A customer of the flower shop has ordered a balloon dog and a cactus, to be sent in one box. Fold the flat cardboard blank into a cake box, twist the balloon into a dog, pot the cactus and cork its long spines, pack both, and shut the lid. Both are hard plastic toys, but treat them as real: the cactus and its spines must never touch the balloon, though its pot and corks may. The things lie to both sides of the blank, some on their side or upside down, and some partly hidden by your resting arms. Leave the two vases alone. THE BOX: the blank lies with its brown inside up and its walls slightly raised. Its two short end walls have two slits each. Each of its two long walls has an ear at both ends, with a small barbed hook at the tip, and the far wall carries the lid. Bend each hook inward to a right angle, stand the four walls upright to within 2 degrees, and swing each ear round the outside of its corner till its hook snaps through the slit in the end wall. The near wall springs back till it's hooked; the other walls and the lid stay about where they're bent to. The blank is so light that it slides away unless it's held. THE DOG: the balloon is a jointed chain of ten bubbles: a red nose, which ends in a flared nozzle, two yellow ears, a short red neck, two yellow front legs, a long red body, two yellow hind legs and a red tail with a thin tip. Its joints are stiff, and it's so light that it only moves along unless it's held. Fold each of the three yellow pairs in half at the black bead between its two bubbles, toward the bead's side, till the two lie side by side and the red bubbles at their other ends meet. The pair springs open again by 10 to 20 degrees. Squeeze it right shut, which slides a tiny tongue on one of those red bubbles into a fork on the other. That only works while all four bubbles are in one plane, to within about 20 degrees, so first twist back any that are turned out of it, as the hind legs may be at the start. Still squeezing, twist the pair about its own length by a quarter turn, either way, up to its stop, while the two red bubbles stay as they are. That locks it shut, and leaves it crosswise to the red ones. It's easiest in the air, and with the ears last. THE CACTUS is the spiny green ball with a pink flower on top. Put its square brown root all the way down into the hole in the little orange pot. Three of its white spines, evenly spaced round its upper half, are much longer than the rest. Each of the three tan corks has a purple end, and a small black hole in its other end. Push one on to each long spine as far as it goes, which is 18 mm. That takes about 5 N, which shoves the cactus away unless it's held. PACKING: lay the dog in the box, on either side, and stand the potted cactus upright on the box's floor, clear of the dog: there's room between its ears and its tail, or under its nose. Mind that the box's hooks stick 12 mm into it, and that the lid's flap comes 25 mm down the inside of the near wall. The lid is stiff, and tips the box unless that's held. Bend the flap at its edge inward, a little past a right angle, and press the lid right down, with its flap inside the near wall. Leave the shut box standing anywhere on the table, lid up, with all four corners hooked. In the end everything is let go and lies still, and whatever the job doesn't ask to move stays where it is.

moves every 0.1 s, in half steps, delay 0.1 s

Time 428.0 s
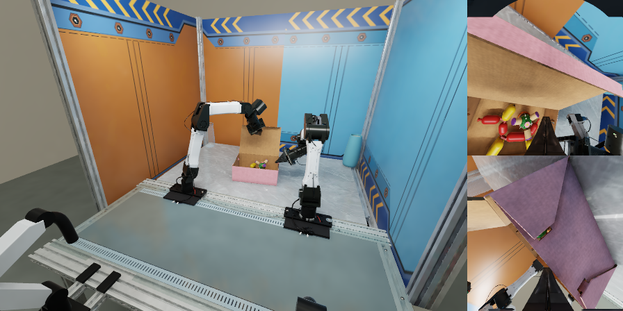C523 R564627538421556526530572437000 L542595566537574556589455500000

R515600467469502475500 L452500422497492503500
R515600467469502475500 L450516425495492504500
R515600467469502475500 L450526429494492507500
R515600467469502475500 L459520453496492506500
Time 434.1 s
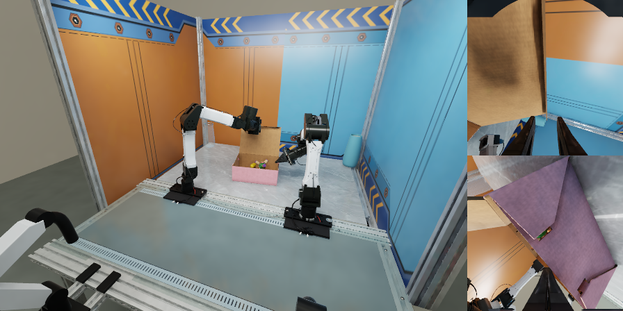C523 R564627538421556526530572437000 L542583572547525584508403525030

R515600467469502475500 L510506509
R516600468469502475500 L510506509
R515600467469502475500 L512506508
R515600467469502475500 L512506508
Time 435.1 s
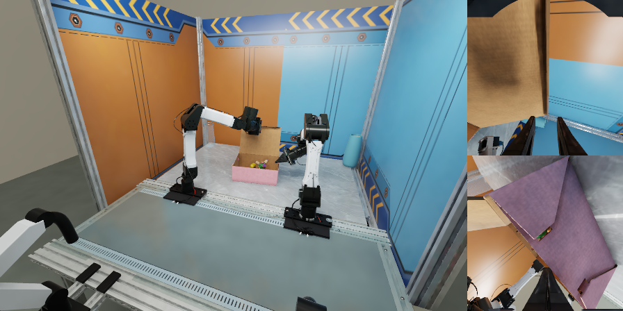C523 R564627538421556526530572437000 L543584572546525585507403525030

R515600467469502475500 L507498506
R515600467469502475500 L507498506
R515600467469502475500 L506500504
R516600468469502475500 L506500504
R515600467469502475500 L506500504
R515600467469502475500 L506500504
R515600467469502475500 L506500504
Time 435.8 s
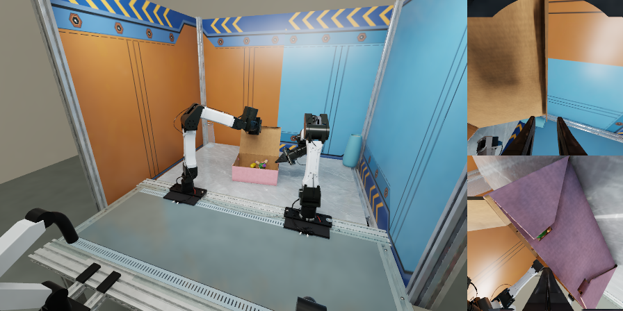C523 R564627538421556526530572437000 L543584573547525585507403525030

R516600468469502475500 L506502504
R515600467469502475500 L504504505
R515600467469502475500 L501504504
R517600466469502475500
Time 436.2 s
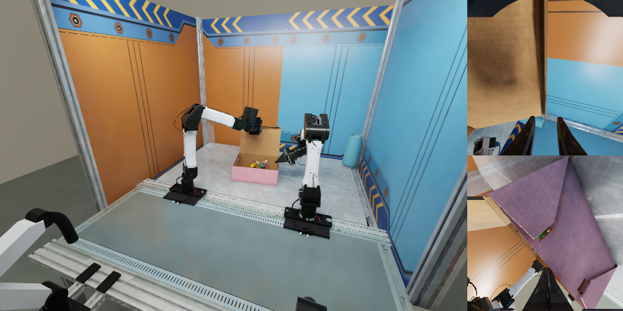C523 R564627538421556526530572437000 L544584573547523585505403524030

R515600467469502475500
R515600467469502475500
R515600467469502475500
R515600467469502475500
R516600468469502475500
R515600467469502473500
R516600468469502475500
R515600467469502475500 L512506521
R515600467469502473500 L524510542
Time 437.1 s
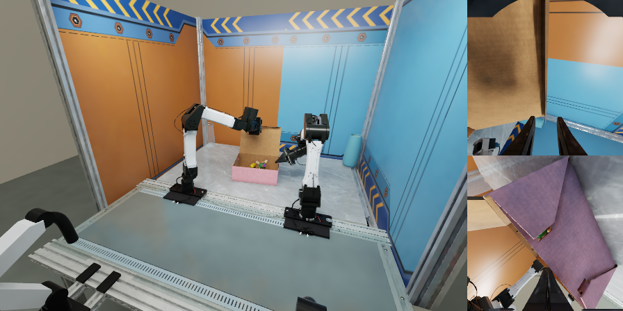C523 R564627538421556526530572437000 L543584574547523585505403524030

R517600466469502473500 L532510552
R515600467469502475500 L537494548503504497500
R518600468469502475500 L528474524506506493500
R517600466469502473500 L521466509506506493500
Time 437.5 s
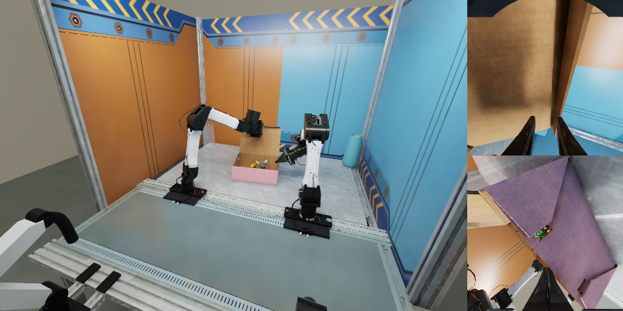C523 R564627538421556526530572437000 L546591581544527586508404526030

R517600466469502473500 L515464501506506493471
R518600468469502475500 L513466501504504494471
R518600468469502475500 L511468502504504494489
R516600468469502475500 L511470502504504494500
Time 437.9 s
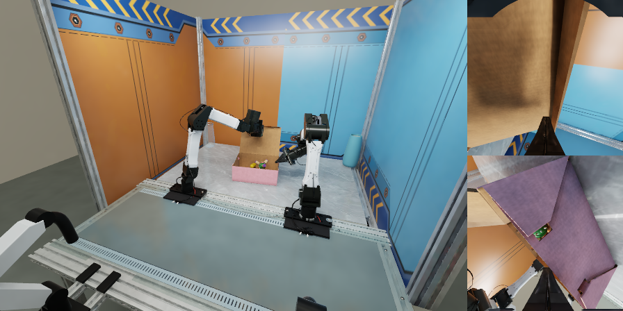C523 R564627538421556526530572437000 L547590582545526585507404526000

R515600467469502473500 L509472501505504496500
R517600466469502473500 L509472501505502496500
R518600468469502473500 L512478487507506497500
R517600466469502473500 L514482474512508498500
